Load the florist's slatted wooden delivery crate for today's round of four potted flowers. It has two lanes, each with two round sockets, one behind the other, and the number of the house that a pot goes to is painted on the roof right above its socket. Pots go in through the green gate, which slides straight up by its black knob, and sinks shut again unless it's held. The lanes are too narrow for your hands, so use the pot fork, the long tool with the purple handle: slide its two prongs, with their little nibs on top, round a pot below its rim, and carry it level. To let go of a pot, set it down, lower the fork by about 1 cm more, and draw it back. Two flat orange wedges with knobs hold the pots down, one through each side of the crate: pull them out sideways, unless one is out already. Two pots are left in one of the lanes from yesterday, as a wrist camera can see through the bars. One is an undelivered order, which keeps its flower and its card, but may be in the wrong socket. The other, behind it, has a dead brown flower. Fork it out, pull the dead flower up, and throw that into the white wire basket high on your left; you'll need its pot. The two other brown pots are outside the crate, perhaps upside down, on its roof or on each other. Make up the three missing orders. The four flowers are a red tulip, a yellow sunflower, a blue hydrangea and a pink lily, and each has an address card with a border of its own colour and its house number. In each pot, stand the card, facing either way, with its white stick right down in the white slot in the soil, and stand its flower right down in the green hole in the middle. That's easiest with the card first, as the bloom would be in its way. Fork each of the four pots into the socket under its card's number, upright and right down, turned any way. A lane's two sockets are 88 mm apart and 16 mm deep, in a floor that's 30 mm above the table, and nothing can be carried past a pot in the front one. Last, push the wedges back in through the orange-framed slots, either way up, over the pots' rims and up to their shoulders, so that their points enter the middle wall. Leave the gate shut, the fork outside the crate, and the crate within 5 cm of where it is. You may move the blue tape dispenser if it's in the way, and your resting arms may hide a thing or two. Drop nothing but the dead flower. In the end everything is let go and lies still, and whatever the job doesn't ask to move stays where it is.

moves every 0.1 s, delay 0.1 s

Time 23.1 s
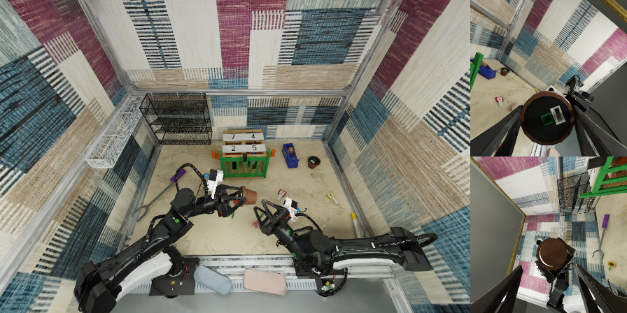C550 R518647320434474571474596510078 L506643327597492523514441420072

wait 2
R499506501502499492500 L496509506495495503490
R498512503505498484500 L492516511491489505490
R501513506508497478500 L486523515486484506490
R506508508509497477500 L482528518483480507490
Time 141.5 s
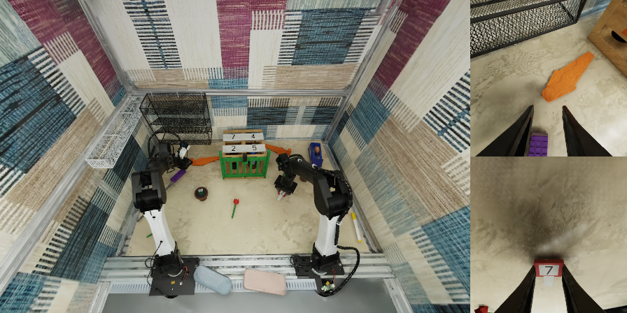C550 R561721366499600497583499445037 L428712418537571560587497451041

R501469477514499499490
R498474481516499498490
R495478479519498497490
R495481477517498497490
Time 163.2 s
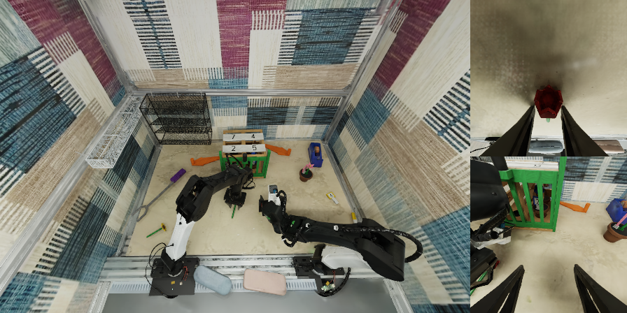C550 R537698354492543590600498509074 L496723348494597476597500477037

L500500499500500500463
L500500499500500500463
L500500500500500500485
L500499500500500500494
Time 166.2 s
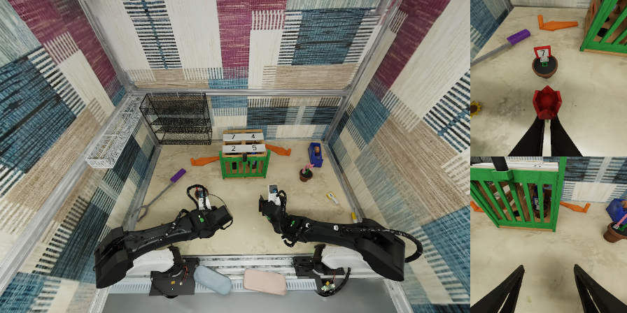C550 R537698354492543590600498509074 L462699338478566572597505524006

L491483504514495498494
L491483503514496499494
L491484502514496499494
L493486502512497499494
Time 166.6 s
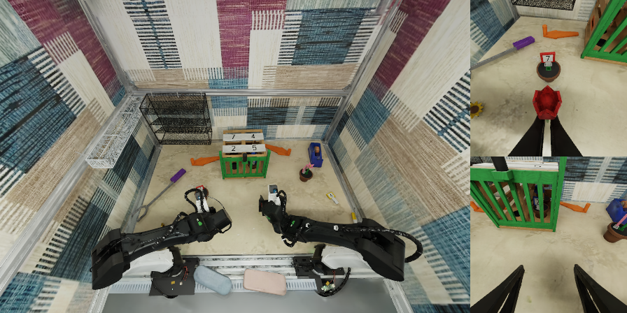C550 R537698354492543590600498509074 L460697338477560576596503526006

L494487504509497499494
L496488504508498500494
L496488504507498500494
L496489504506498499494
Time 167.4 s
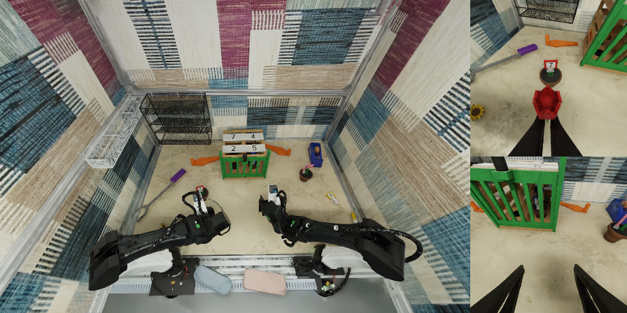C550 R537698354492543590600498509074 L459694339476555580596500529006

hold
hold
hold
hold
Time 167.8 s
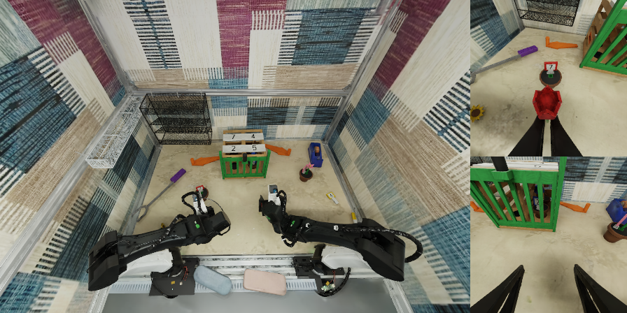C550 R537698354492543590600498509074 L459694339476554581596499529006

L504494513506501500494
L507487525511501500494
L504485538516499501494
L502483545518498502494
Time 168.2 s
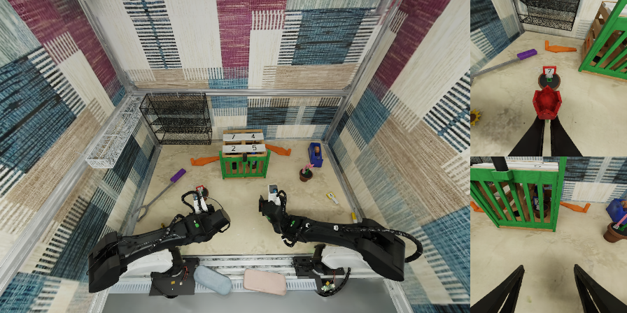C550 R537698354492543590600498509074 L459692344475548584595497530006

L503486534514499502494
L502491533512500502494
L501495532511501500494
L499499527508500500494
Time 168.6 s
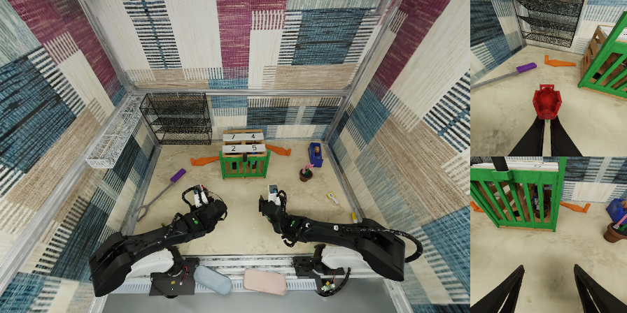C550 R537698354492543590600498509074 L456691354470537588594497534006

L501501524507502498494
L505500523506504496494
L504504521505505495494
L507502516503505496494
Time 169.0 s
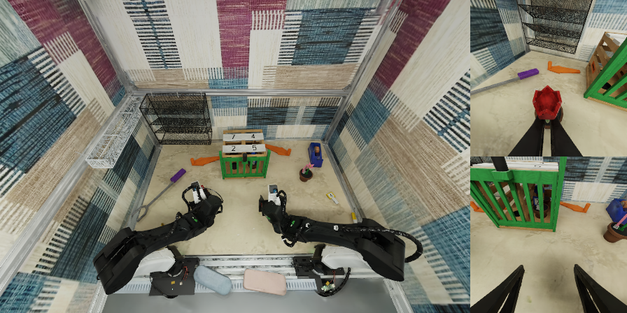C550 R537698354492543590600498509074 L453693360467532589593496537006

L509502514503505496494
L508502512502505496494
L505506511501504497494
L504507510500504498494
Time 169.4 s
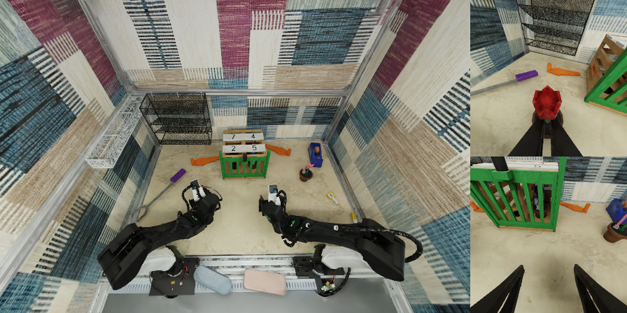C550 R537698354492543590600498509074 L452694362467530589593494536006

L505507510500504498494
L504507509500504498494
L505506508500504498494
L506504507500504498494
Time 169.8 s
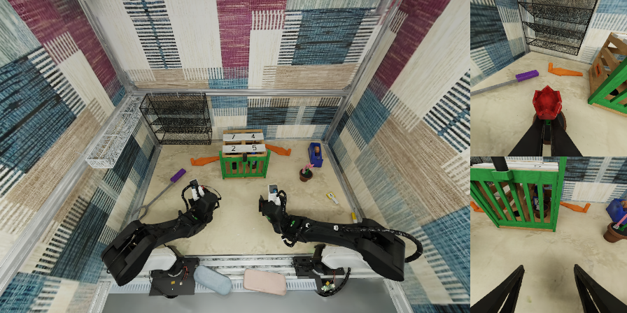C550 R537698354492543590600498509074 L451695364466530589593495537006

L508503506500505497494
L508502505500505497494
L508502504500504498494
L507503504499504498494
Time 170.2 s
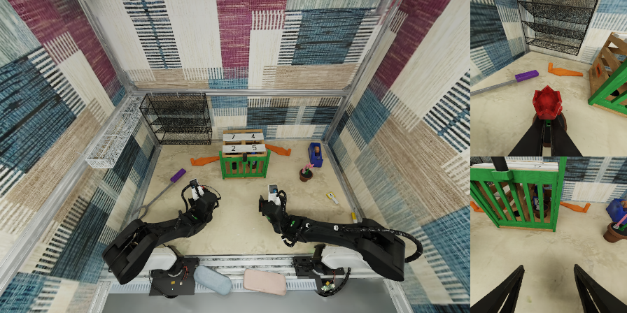C550 R537698354492543590600498509074 L451696364467530589593494537006

L507503504499504498494
L506502503500504498494
L505501502
L503500501
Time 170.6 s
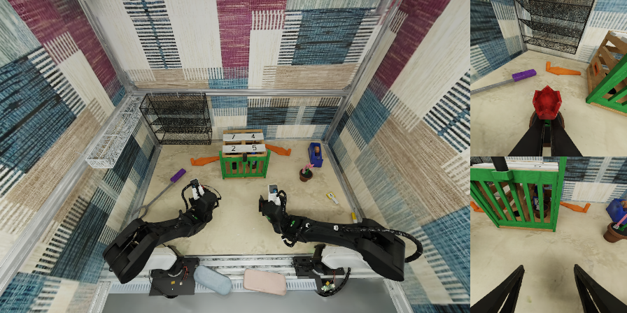C550 R537698354492543590600498509074 L452696365470531590594493534006

hold
hold
hold
hold
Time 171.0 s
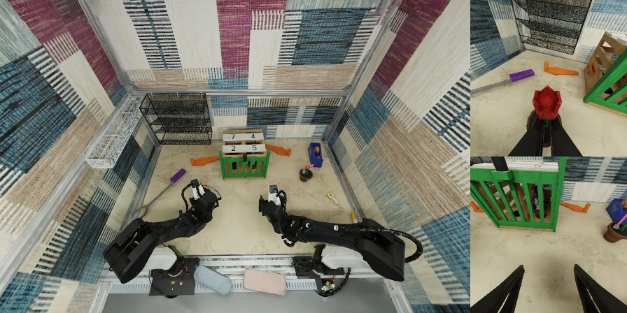C550 R537698354492543590600498509074 L453696365471531590594492533006

L497500499
L496500498
L496499498
L498497499
L499495500
L500495500
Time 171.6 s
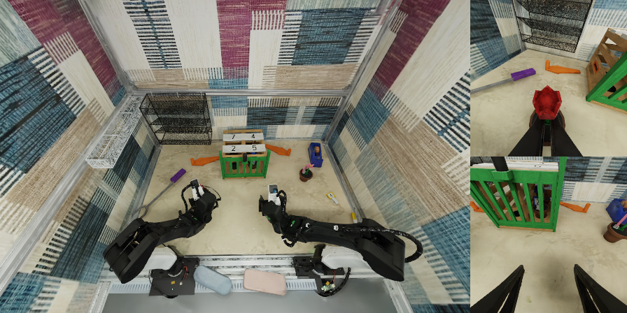C550 R537698354492543590600498509074 L452697365471532590594494533006

L500495500
L499495500
L499496500
L500497500
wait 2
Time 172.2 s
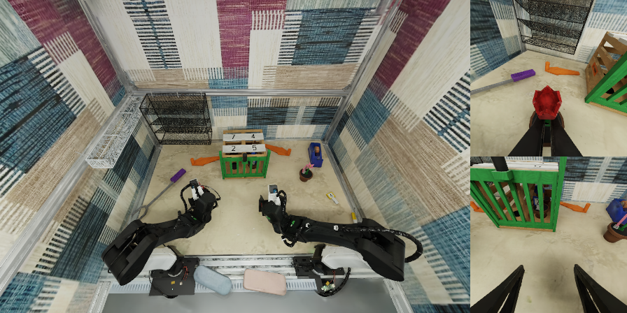C550 R537698354492543590600498509074 L452696365471531590594492533006

hold
L500504500499500501494
L500507500497500502494
L500510500496500502494
L500514500495500503494
L500516500495500504494
L500516500495500504494
L500514500495500503494
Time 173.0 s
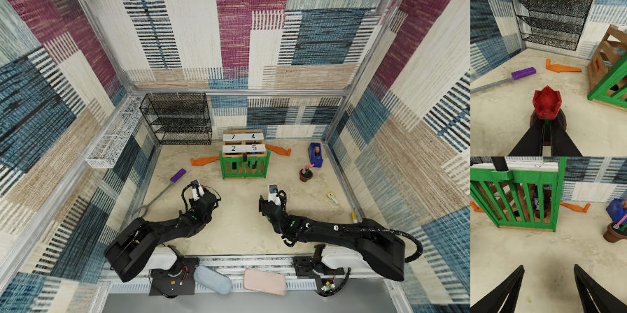C550 R537698354492543590600498509074 L452699365470534589594497533006

L500513500496500503494
L500511500496500502494
L500512500496500503494
L500512500496500503494
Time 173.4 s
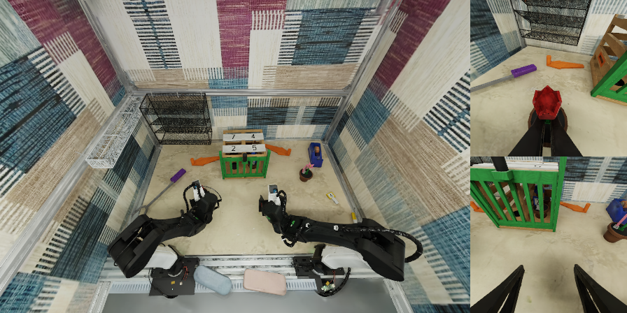C550 R537698354492543590600498509074 L452702365469535588594499533006

L500512500496500503494
L500508500497499502494
L500506500
L500506500
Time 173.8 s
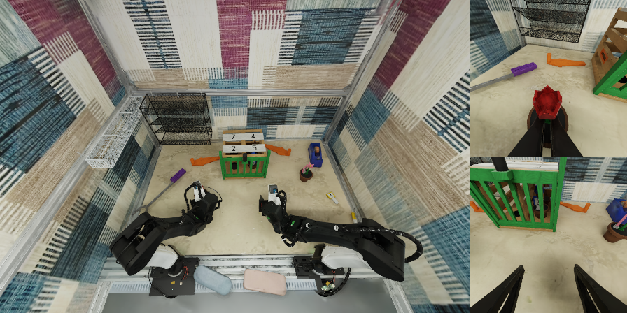C550 R537698354492543590600498509074 L452703364469536588594501533006

L499506500
L499506500
L499506500
L500506499
L500506498
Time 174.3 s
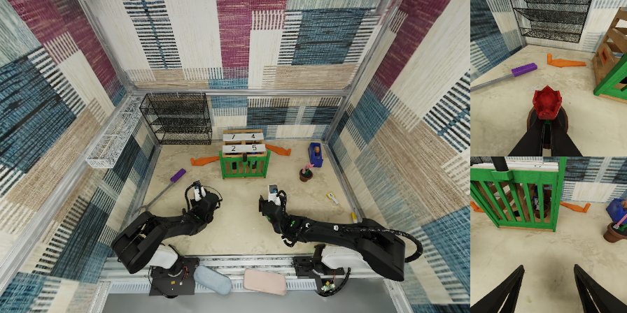C550 R537698354492543590600498509074 L452703365468536587594502534006

L500505498
L499505498
L499505498
L500505498
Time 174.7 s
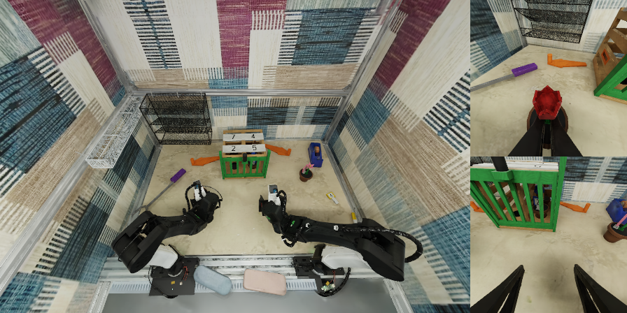C550 R537698354492543590600498509074 L452703365467536587594501535006

L500505498
L500505498498501501524
L499505498498501501524
L499502498499501500518
L501491502504500498500
L502486505507499497500
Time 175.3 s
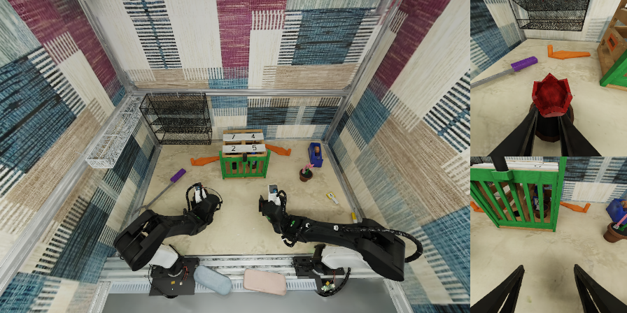C550 R537698354492543590600498509074 L451708363468542585594508532029

L502486505507499497500
L502488497506498498500
L502491488503497499500
L501496479500497501500
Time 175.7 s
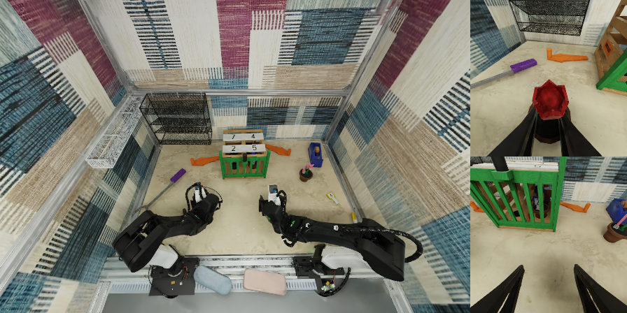C550 R537698354492543590600498509074 L453705363469539587595503532029

L499502472497496503500
L503504466493502505500
L509503461490508506500
L505502470492507506500
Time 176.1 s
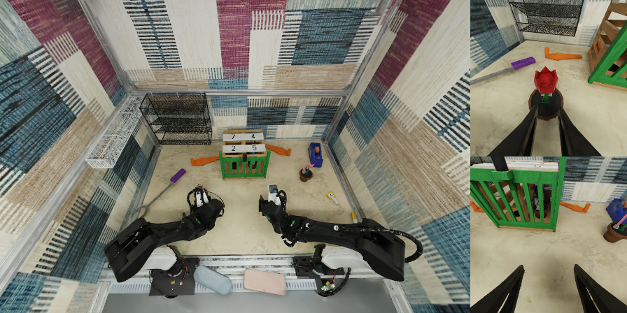C550 R537698354492543590600498509074 L457703355474541588596503527029

L487506480488507506500
L471510488484509507500
L467510492481514506500
L474509495480519505500
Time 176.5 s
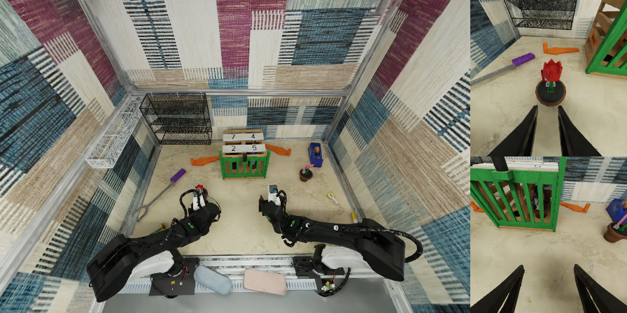C550 R537698354492543590600498509074 L450701351478548585597504523029

L483513498478523506506
L487516498476526507506
L489513501476527505505
L490504505478528503500
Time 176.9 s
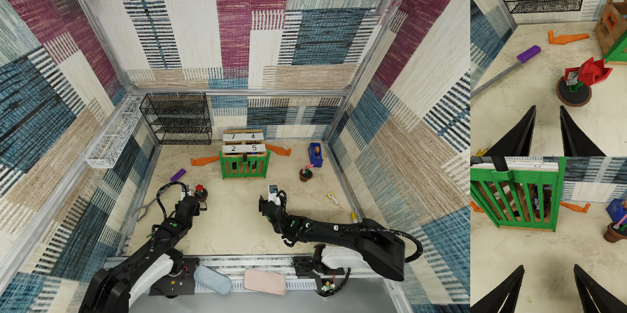C550 R537698354492543590600498509074 L438705351485564576599511510035

L489499510480528502500
L488500511479529501500
L485504511478528500500
L483503511478528500500
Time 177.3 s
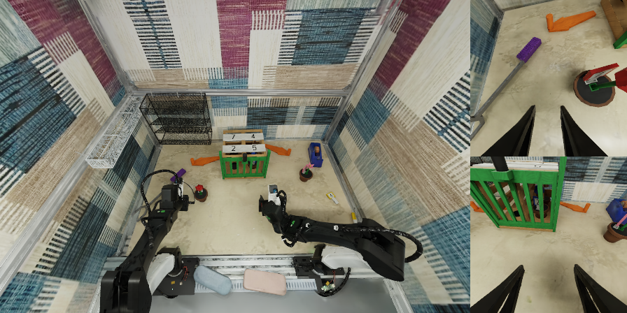C550 R537698354492543590600498509074 L428704356495578562599513492036

L481501512480528499500
L478498514480527498500
L476500513480526498500
L475501511479524497500
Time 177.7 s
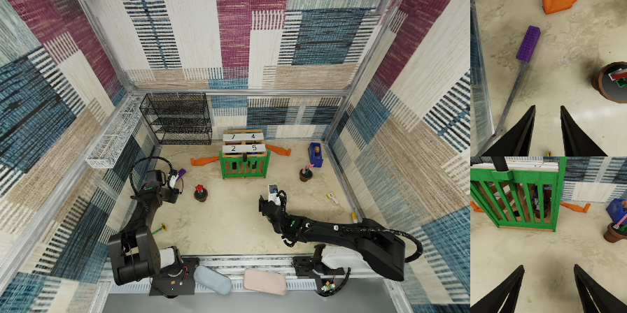C550 R537698354492543590600498509074 L416704363504589545595510472036

L485502504484520497500
L486502505487516497500
L487501506489513497500
L484500512491511497500
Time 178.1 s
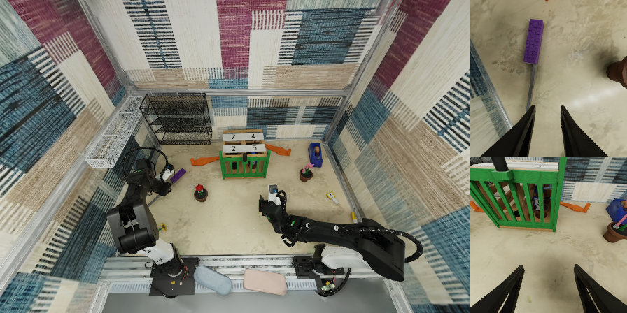C550 R537698354492543590600498509074 L408704367509594532590506457036

L485500512493509497500
L490501508493508496500
L495506504494506496500
L499510503494505496500
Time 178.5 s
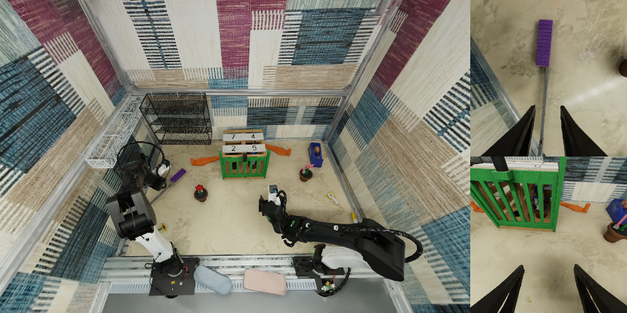C550 R537698354492543590600498509074 L401703373509596527588505452036

L502512501494504496500
L501511502495504496500
L500509503496503496500
L500509503497503497500
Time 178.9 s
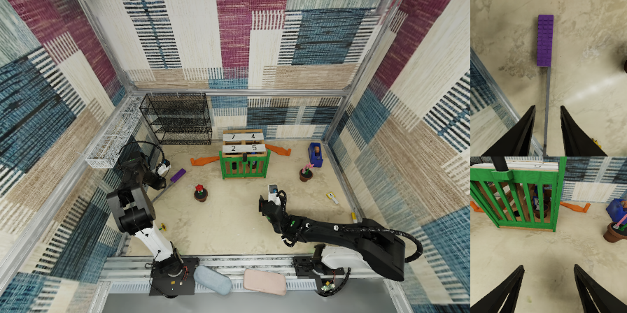C550 R537698354492543590600498509074 L401706374511596524586502450036

L500509504496503497500
L501508503497502497500
L501506502497502497500
L502504499498502497500
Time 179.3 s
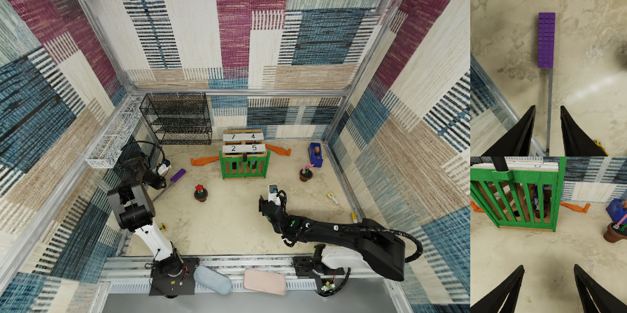C550 R537698354492543590600498509074 L400707375512597523586502449036

L502504499498502497500
L502504499498501497500
L503504499498501497500
L503503499498501497500
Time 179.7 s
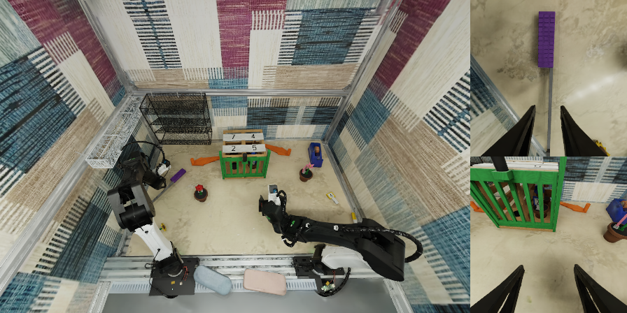C550 R537698354492543590600498509074 L400708375512597522586501448036

L503502500499501497500
L502500500
hold
hold
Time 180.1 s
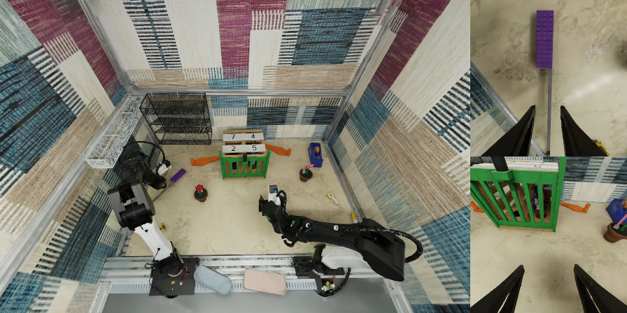C550 R537698354492543590600498509074 L400708375514597521585499448036

hold
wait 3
L502508505501500501500
L503516510502500502500
L505524510
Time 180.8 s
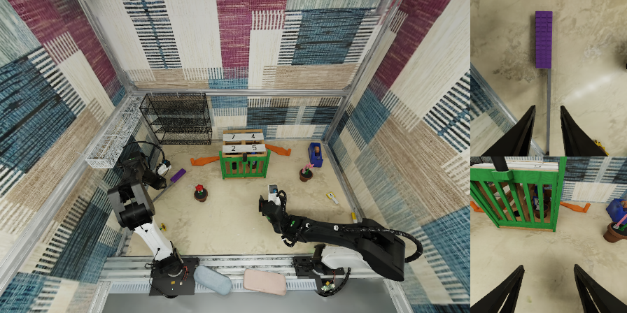C550 R537698354492543590600498509074 L400709375514597522585499448036

L506528507
L507526504499499501500
L505521504
L503515503
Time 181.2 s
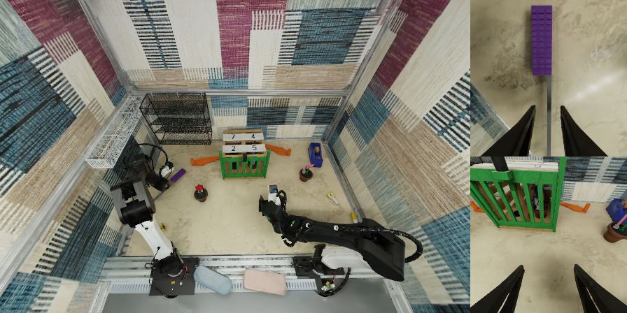C550 R537698354492543590600498509074 L402716377515596522584499446036

L503514501
L503514499498498501500
L503515498498498500500
L504516498497498500500
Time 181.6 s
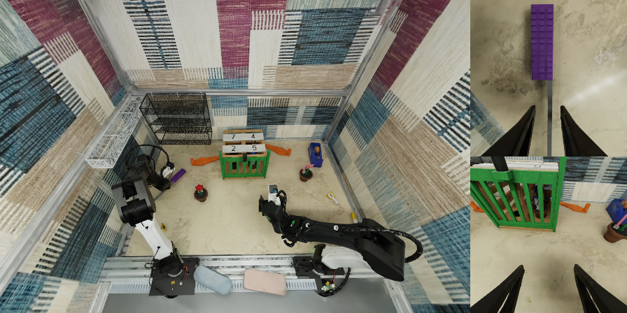C550 R537698354492543590600498509074 L402718378515596522585500447036

L504516497497498500500
L504514497
L504512497
L503509497
